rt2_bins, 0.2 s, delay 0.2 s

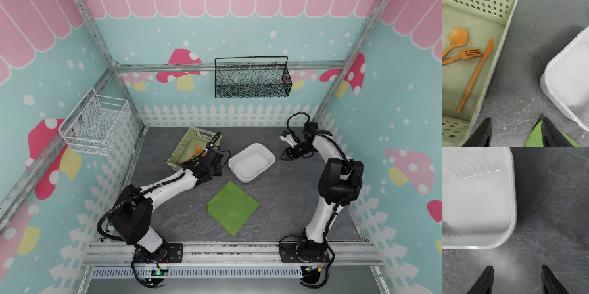R 427 -289 101, 23 44 -87, 54 -80 -26, 50. L 351 74 134, 65 -17 -74, -10 -98 15, 50. Camera -123 44 884, 62 0 -79, 0 -100 0

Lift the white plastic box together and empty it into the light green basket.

0 128 128 128 128 128 128 118 128 128 128 128 127 128 118
